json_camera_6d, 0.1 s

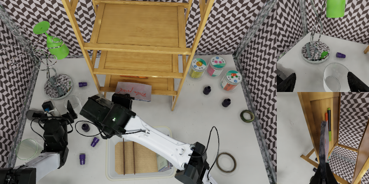R -42 20 767, 23 -46 86, 12 -86 -49, 7. L -348 63 889, -27 -71 65, 95 -32 5, 88. Camera 941, -1 -47 -88
{"right": {"position": [-0.042, 0.020, 0.767], "rotation": [-0.965, -0.216, 0.146, 0.119, -0.862, -0.492], "gripper": 0.007}, "left": {"position": [-0.348, 0.063, 0.889], "rotation": [-0.167, -0.631, -0.758, 0.947, -0.316, 0.054], "gripper": 0.088}}

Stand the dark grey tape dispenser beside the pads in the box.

{"right": {"position": [-0.014, 0.048, 0.744], "rotation": [-0.919, -0.378, 0.108, 0.312, -0.870, -0.382], "gripper": 0.004}, "left": {"position": [-0.381, 0.078, 0.905], "rotation": [-0.325, -0.694, -0.642, 0.860, -0.499, 0.103], "gripper": 0.084}}
